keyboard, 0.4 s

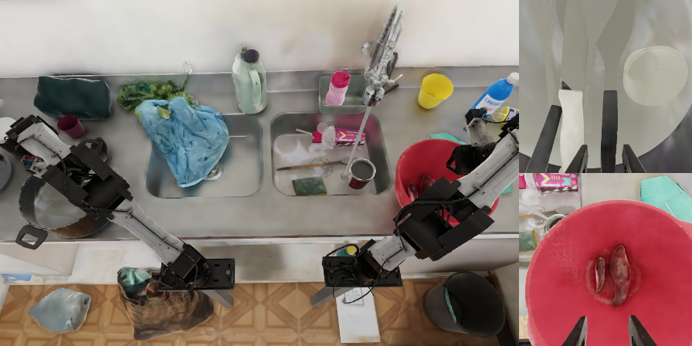R 483 674 374, -1 93 36, 100 1 -1, 37. L -533 806 399, -3 100 -2, 6 3 100, 31. Camera 1037, -1 89 47, 100 2 0

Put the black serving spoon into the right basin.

R> x1 L> a1 f13
